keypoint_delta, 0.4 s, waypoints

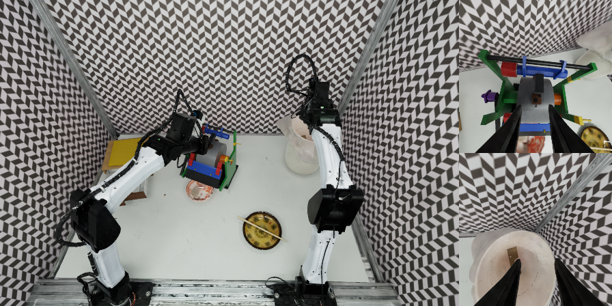R 332 550 655, 44 50 74, 87 -43 -23, 50. L -105 635 573, 35 65 68, 93 -14 -35, 41. Camera 887, -1 78 63, 100 1 0

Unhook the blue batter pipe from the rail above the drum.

R499500500497501501505497498 L514505501489491516498477517
